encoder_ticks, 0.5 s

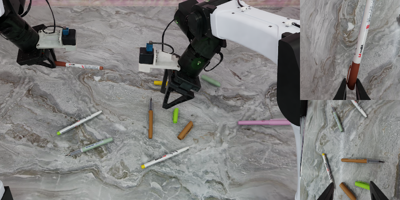R joints 28 122 97 -67 -36 -59, 304 -27 99, -30 51 -81, 94 4 -33, 55. L joints 3 118 94 -61 18 91, 417 274 88, 11 -30 -95, -99 -6 -10, 14. Camera -111 0 724, 54 2 -84, 2 -100 -1
2372,3431,3153,1288,1641,1375,55,2084,3387,3122,1355,2255,3080,14

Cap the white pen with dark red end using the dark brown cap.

2377,3496,3223,1190,1734,1187,55,2158,3520,3232,1304,2270,3064,0
